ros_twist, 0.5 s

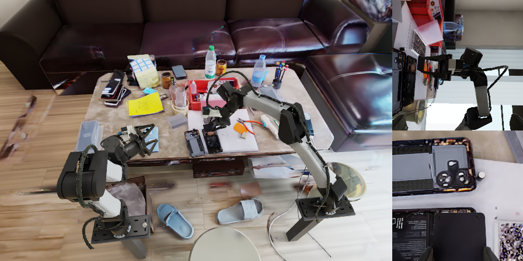R 428 -4 64, -2 57 -82, 100 8 3, 46. L 311 263 177, 64 -77 -1, 2 1 100, 92. Camera -296 152 901, 64 -7 -76, -10 -99 0

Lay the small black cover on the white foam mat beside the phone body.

right_twist: {linear: {x: 0.000, y: 0.000, z: 0.003}, angular: {x: -0.01, y: 0.01, z: 0.00}}
right_gripper: {position: 0.001}
left_twist: {linear: {x: 0.000, y: 0.000, z: 0.000}, angular: {x: 0.00, y: 0.00, z: 0.00}}
left_gripper: {position: 0.093}
